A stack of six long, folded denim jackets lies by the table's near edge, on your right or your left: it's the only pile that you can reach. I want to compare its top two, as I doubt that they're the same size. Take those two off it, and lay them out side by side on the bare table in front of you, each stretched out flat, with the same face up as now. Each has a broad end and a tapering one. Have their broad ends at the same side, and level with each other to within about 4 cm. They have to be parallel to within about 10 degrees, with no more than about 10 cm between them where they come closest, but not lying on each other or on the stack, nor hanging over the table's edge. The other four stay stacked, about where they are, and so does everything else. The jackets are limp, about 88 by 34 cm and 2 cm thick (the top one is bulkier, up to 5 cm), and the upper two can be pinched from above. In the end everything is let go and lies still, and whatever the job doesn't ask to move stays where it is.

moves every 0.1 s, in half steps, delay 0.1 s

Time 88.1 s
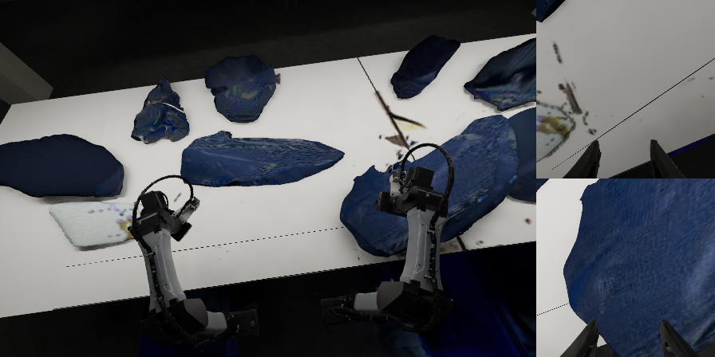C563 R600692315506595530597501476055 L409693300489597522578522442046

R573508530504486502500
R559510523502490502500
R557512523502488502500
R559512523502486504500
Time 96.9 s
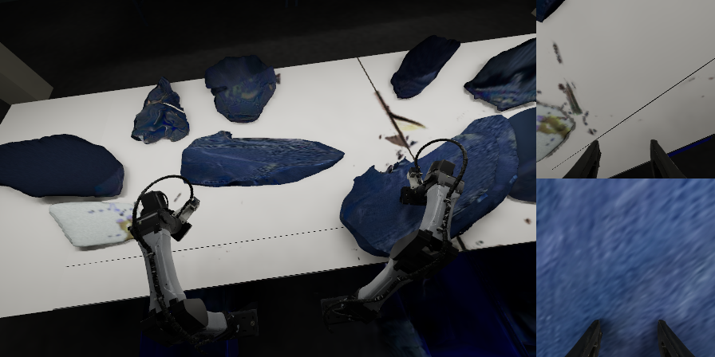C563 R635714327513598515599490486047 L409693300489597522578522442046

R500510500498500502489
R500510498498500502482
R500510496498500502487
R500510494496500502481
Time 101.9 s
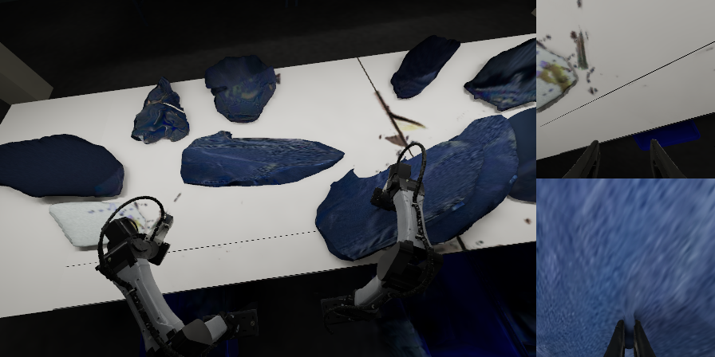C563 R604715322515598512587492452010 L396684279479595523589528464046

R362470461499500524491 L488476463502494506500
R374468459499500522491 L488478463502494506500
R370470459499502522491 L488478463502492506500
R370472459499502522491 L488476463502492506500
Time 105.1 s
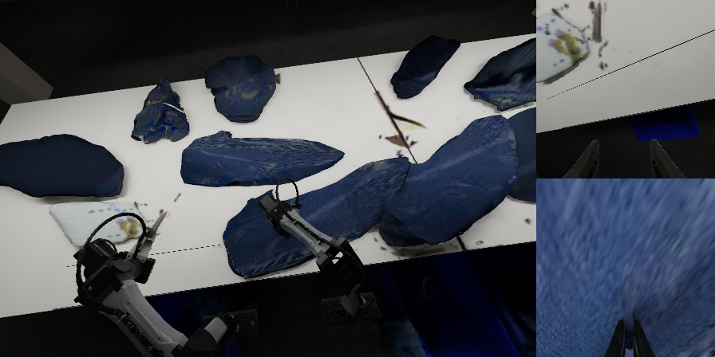C563 R504734302505600503577498436009 L389677266471593523590534475046

R390458488507508522491
R384458490507508524491
R396456491507508524491
R386458490509508526491
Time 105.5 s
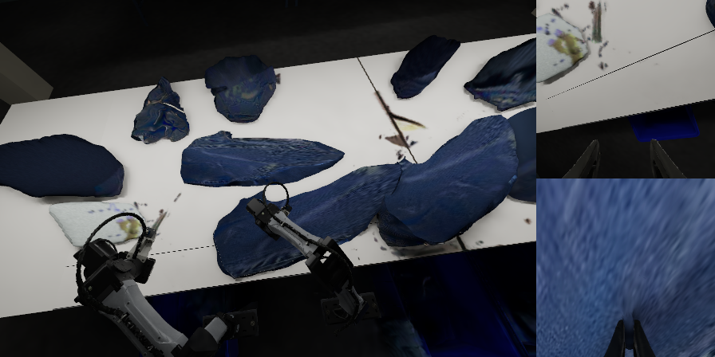C563 R493735301504600504575500434009 L389677266471593523591534474046

R378458490509508528491
R390458492507506528491
R380458490506506530491
R374456489506506532491
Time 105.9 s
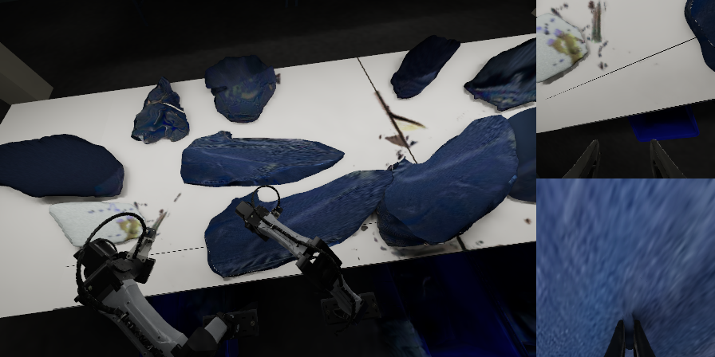C563 R483737301503600507573503432009 L389678266472593523591534474046

R386452490506506532491
R383452486506504534491
R387450484506504534491
R381450486506504534492
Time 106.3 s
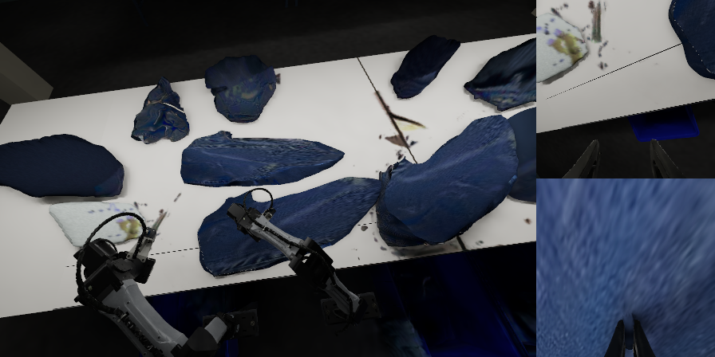C563 R474738302500600510571507430009 L389678266472593523591534474046

R397450483504502532491
R403446481504500532491
R405448481502498532491
R403448481502498532492
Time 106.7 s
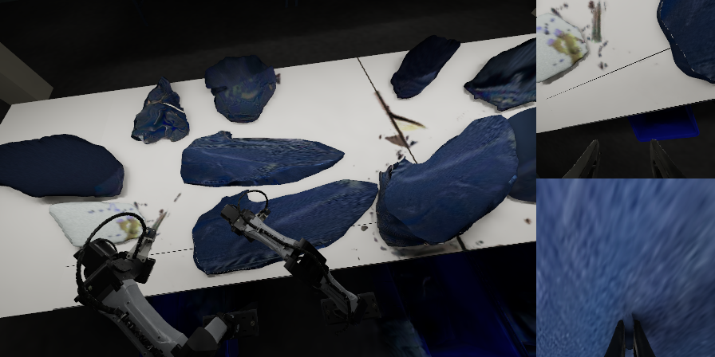C563 R468739302498599512569510428009 L389678266472593523591534474046

R403448479502498532491
R407448477502496532491
R407450477502496532491
R407450477502496532491
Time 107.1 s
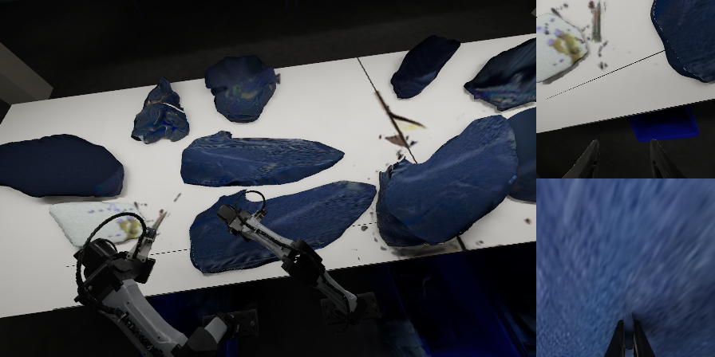C563 R465739303497599513568512427009 L389678266472593523591534474046

R407450477502496532491
R411452475502494532491
R415452475502494532491
R419452474502494532492
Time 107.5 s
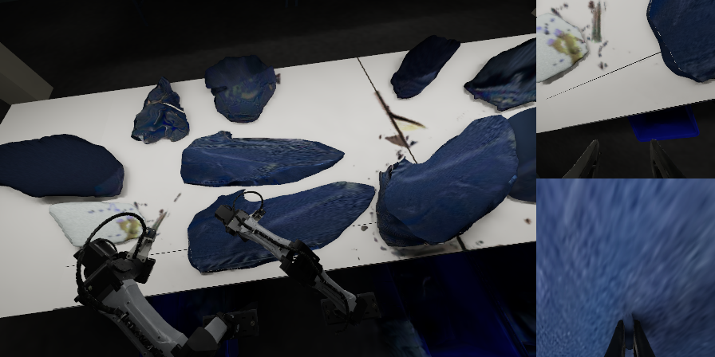C563 R463739303496599513567512427009 L389678266472593523591534474046

R421452474502494532492
R421452476502494532492
R421452474500494530492
R421452474500494530491
R427452476500494530491
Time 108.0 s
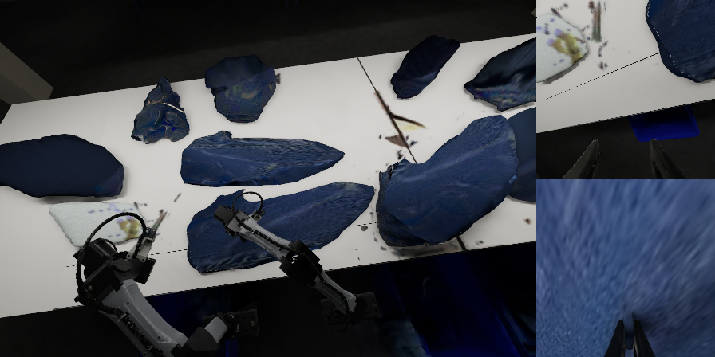C563 R461738303495599514566514427009 L389678266472593523591534474046

R443460481499492526491
R466468492497494518491
R484470501497496512491
R494472504500498508491
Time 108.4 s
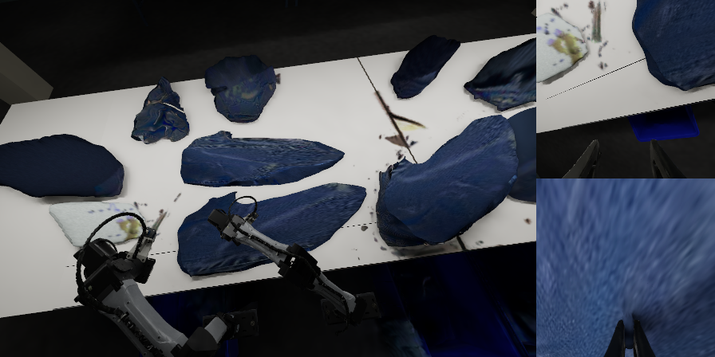C563 R453736299485598514566520428009 L389678266472593523591534474046

R502478506
R506484508
R508484508
R508486508
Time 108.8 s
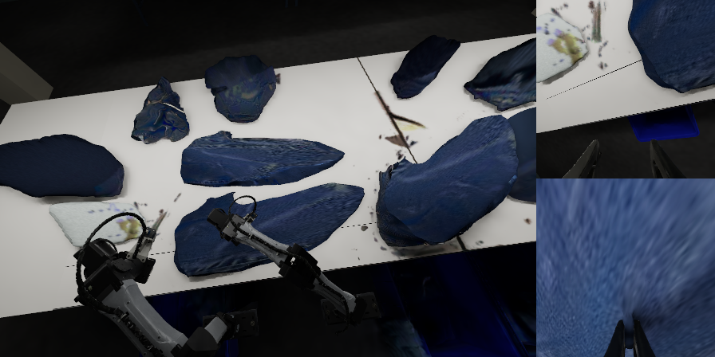C563 R451735298482598512566521428009 L389678266472593523591534474046

R509486511
R511490511
R511494511504500496491
R511500511504500496492
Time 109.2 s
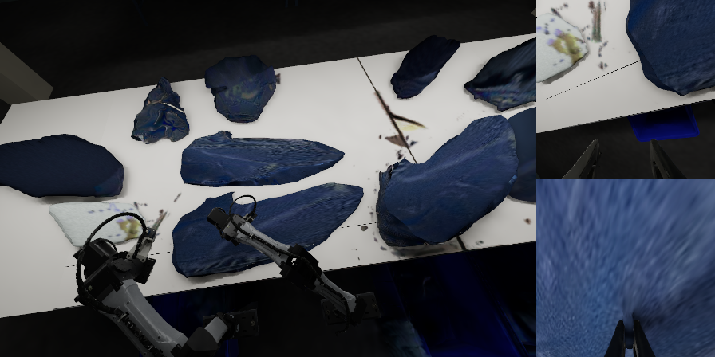C563 R451733298480597512566522428009 L389678266472593523591534474046

R511504511504500494492
R510504507504500494492
R508504504
R508504504
R508504506
R508504506
R508504504
R506504502
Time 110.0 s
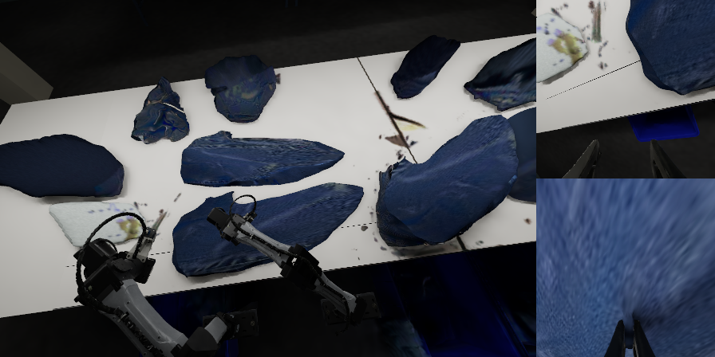C563 R451733299481597512566522429009 L389678266472593523591534474046

R506504502
R504504500
R504504500
R502502498
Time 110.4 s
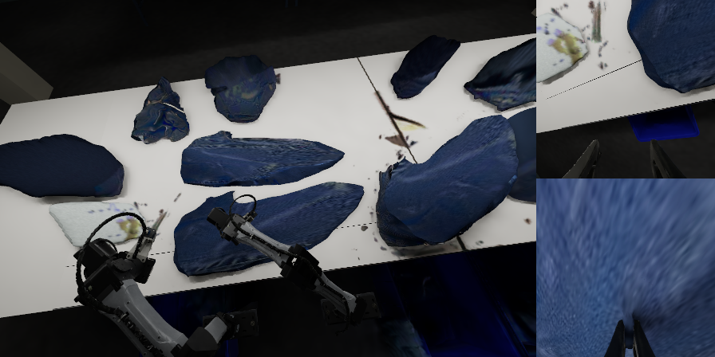C563 R451733299481597514567523429009 L389678266472593523591534474046

R502502498
R502502498
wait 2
R502504498
R500504498
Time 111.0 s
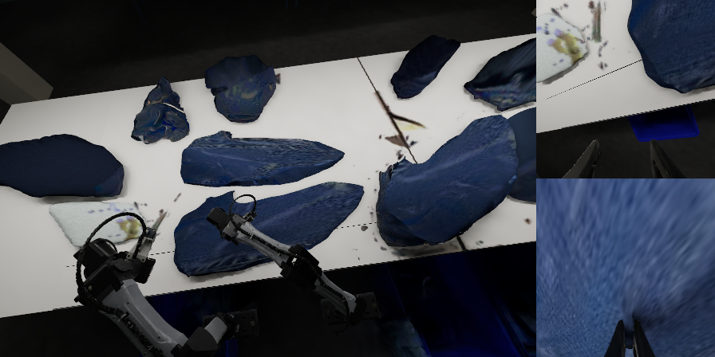C563 R451732299482597514567522429009 L389678266472593523591534474046

R500506498
R502504498
R484504499495510510492
R468502500491520518492
R452502499489528527492
R436502499486534535492
R428506496484532537491
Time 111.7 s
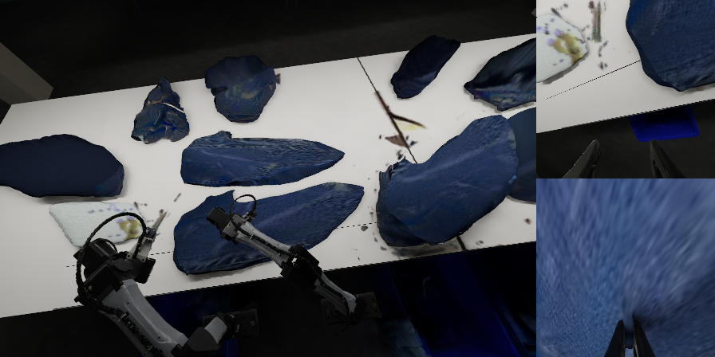C563 R450732301479597516564526428009 L389678266472593523591534474046

R428512492482526535491
R441516485481518527491
R441522481483514525491
R439522481485510523491
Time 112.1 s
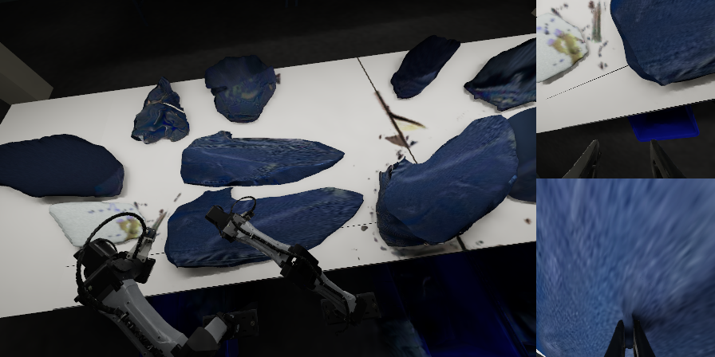C563 R444731303472594519555532423009 L389678266472593523591534474046

R437518479485508525491
R439514477485506523492
R439510475485504523492
R437506473487502525492
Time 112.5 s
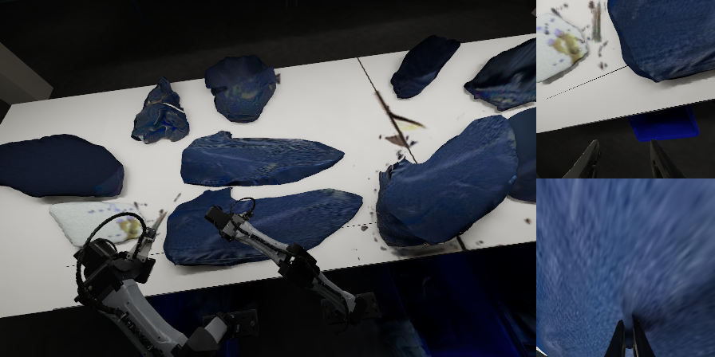C563 R442733304470593519553533422009 L389678266472593523591534474046

R435506473487502525492
R431508470487500525492
R429510470489500525492
R435508473489498525492
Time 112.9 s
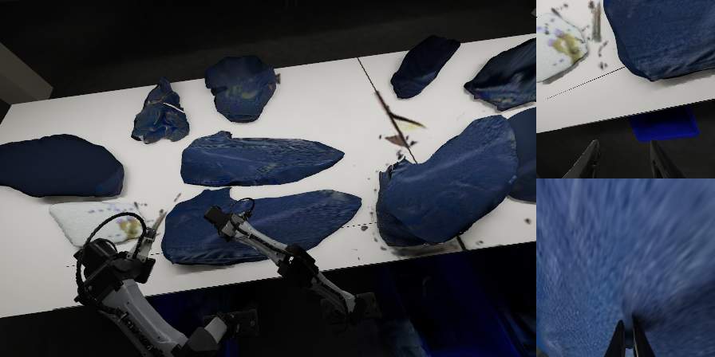C563 R440733304468593519551534421009 L389678266472593523591534474046

R441504473489498523492
R445502473489498523492
R447502473489498521492
R447504473489498521492
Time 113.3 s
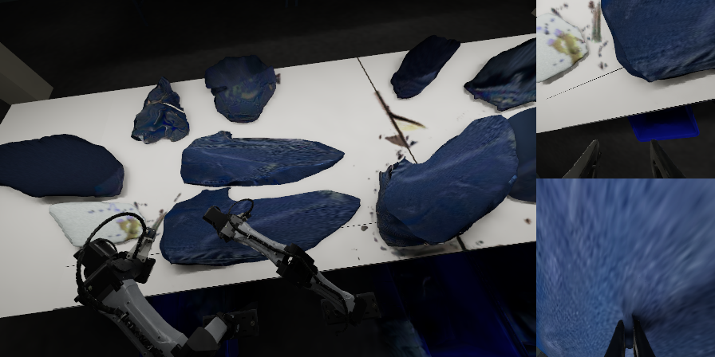C563 R439734304467592519550535421009 L389678266472593523591534474046

R447504473489498521492
R451502475489498521492
R461502478489498517492
R471502482489498513492
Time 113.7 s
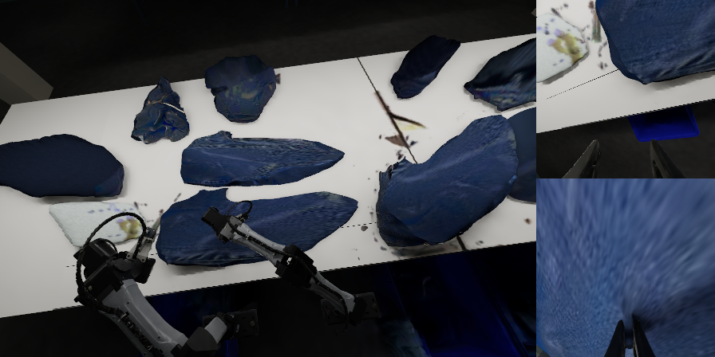C563 R435734303462591518548536420009 L389678266472593523591534474046

R485504487494498506492
R494506492
R500506494
R500506494
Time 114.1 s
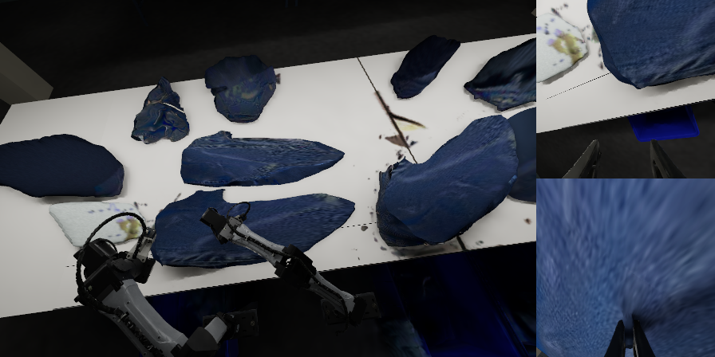C563 R432733302458589516547537420009 L389678266472593523591534474046

R502506494
R502506494
R502504494
R502504496
R502504496
R504504496
R504502496
R504502496
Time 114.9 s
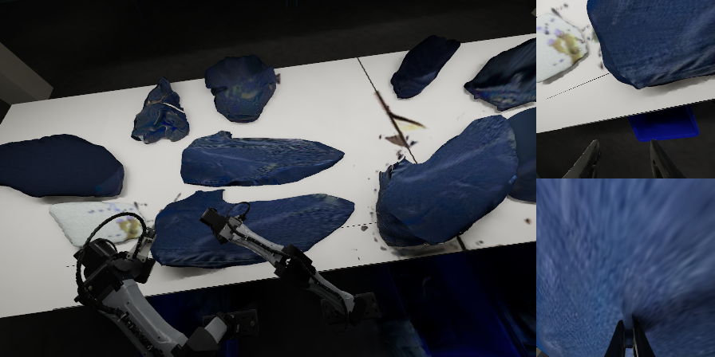C563 R431734302458589516547536420009 L389678266472593523591534474046

R504502496
R504502496
R504502496
R504502496
R504502496
R504502496
R504502496
R504504498
R504502496
R504502496
R504502498
R504504498
R504502498
R504502498
R504502498
R504502498
R504502498
R504502498
R504502498
R512504493502500494492
R519504487505500490492
R525504481509500486492
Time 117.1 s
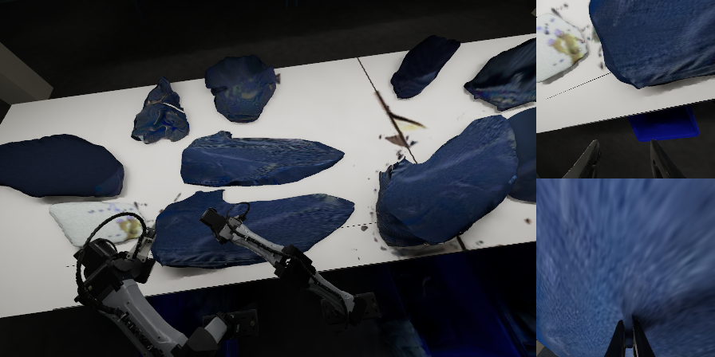C563 R431734301458589516547537420009 L389678266472593523591534474046

R529500480509500484492
R529500486509502486492
R528506493505504484492
R530510502503506484492
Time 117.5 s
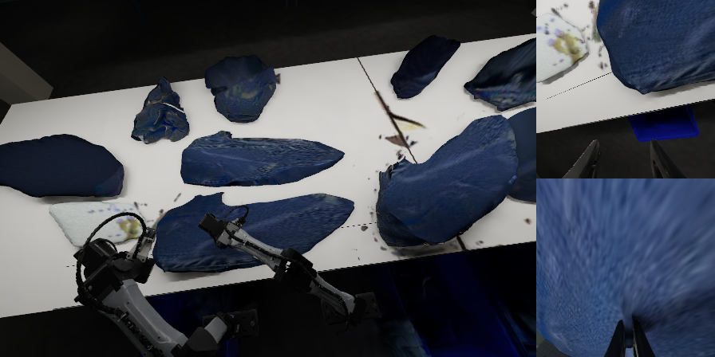C563 R432734297460590518550538422009 L389678266472593523591534474046

R530510506503508484492
R530516510501510482492
R527520513501512482492
R527524519501514482492
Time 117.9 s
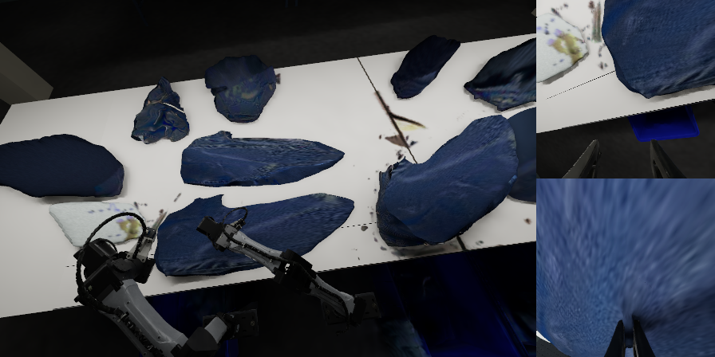C563 R433735295464592517554535424009 L389678266472593523591534474046

R529524526503514484492
R529522526503514486492
R527522525503514488492
R527520527505514490492
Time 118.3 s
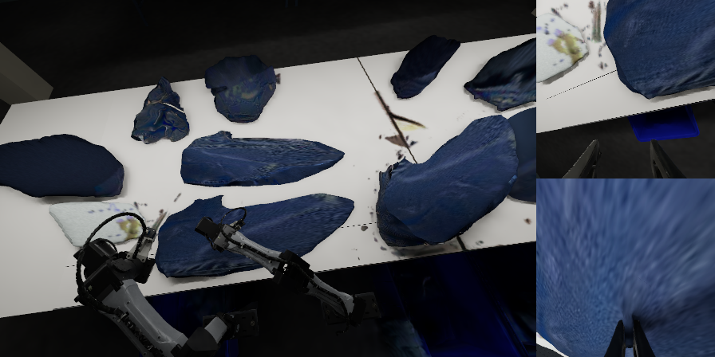C563 R433735294466593516555534424009 L389678266472593523591534474046

R527520527505514490492
R527522527505514490492
R525520525503514490492
R525520523503514490492
R525520523503514490492
R523518519500512492492
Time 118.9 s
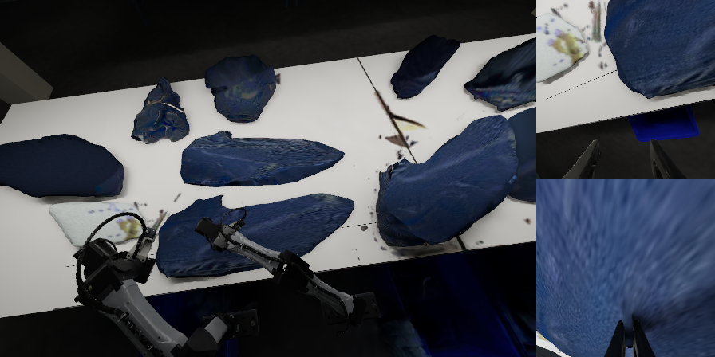C563 R433735294467593517555534424009 L389678266472593523591534474046

R523514517500512492492
R523512515500512492492
R521512513498510492492
R519510511498510494492
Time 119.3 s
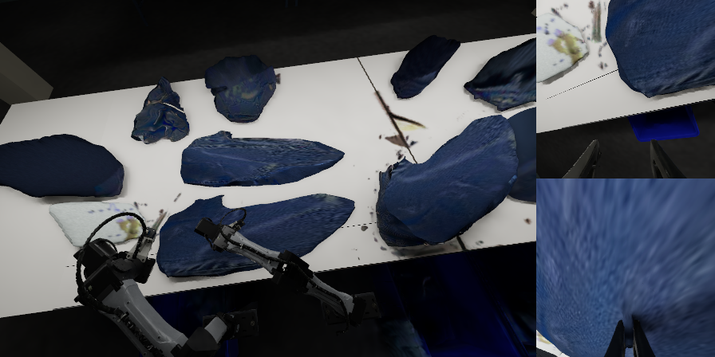C563 R433736295468593518555534424009 L389678266472593523591534474046

R518508509498508496492
R516504507496508496492
R510500505496506498492
R504496500
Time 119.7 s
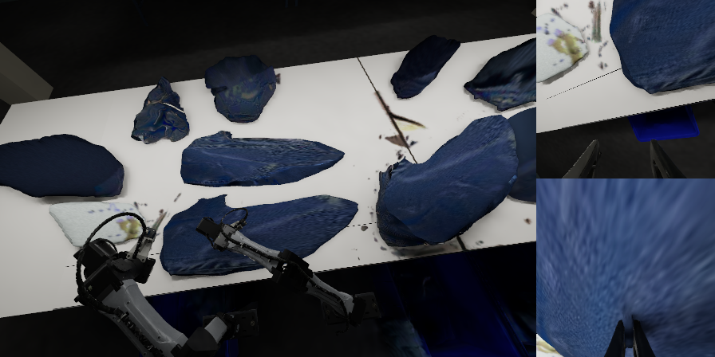C563 R435738296471594519554533422009 L389678266472593523591534474046

R496494498
R492494498
R492494498
R492494498
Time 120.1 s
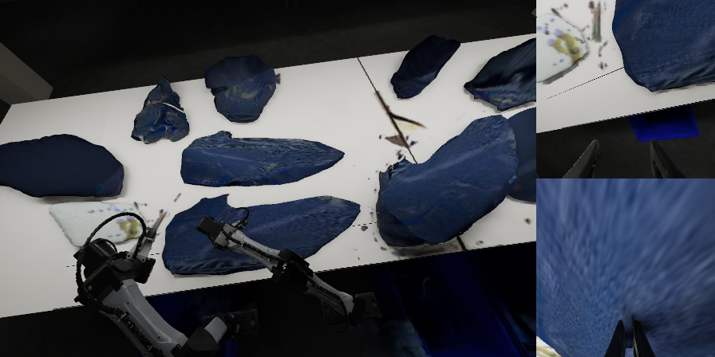C563 R436738297472594519553532422009 L389678266472593523591534474046

R492494498
R492494498
R492496498
R492496498
R492496498 L506530494496496494489
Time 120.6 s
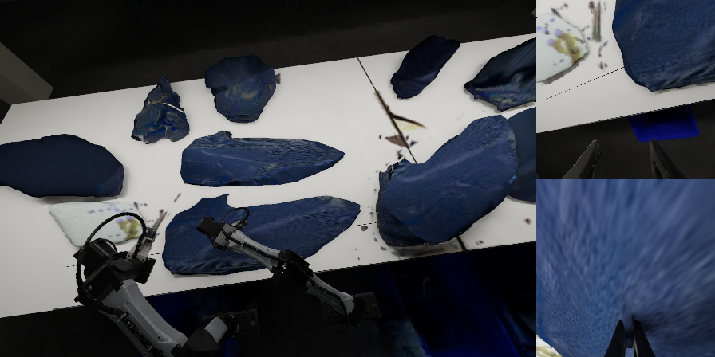C563 R436738297473594519553531422009 L389678266472593523591534474046

R492496498 L511558487493492488489
R492496498 L517586481489488481493
R492496498 L519592477489484481489
R492496498 L515588477491482483489
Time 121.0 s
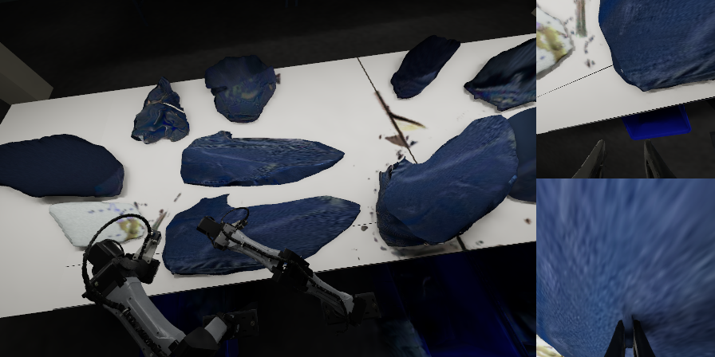C563 R436738297473594519553531421009 L391687264478596518593526475033

R492496498 L513584479491482483494
R492496498 L511584477491482485488
R492496500 L511586477491480483488
R492496500 L513594475489480481494
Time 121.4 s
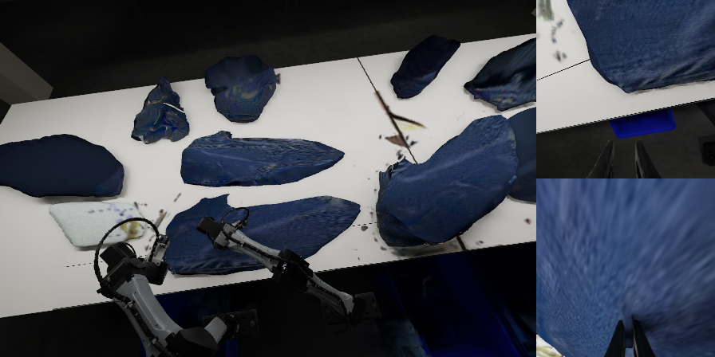C563 R436738297473594519553531421009 L394700261485598511596517479017

R492496500 L513594475487480481492
R492496500 L515594475489480481492
R492498500 L515590475489480483500
R494498500 L513590477491482485496
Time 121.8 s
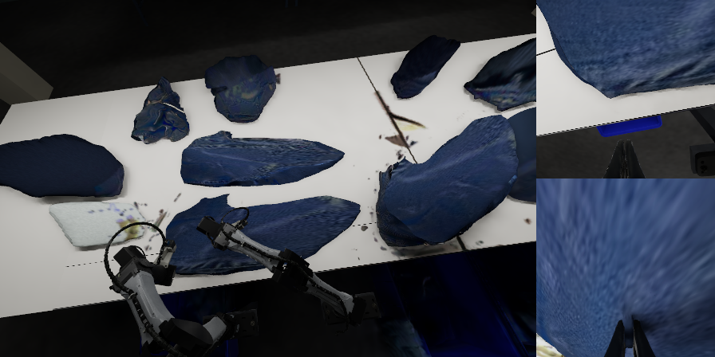C563 R436738296473594519553531421009 L396715258494600504599507485003

R494498500 L513590483493486488500
R496498500 L511584487494488492500
L509576490496492494500
L504568494500492498500
